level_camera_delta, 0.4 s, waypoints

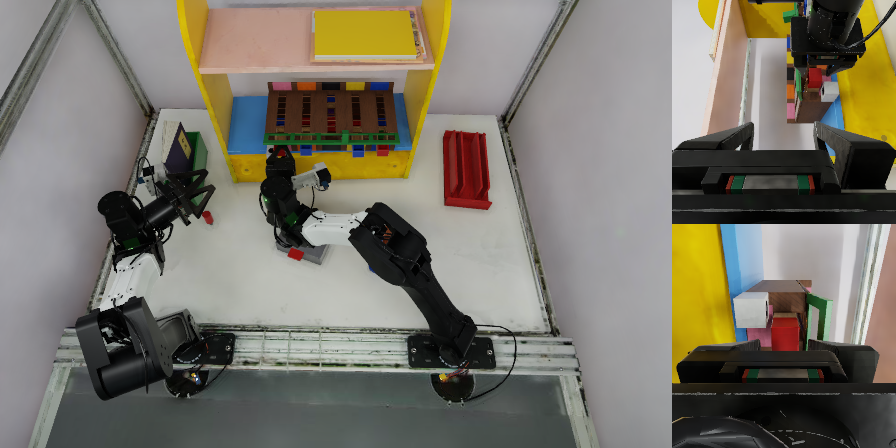R -120 777 636, -1 0 100, 0 -100 0, 45. L -274 716 504, 72 0 70, 0 100 0, 55. Camera 969, 1 87 49, 100 -1 0

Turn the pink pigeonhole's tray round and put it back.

R500501519500500499501 L500500500500500500501
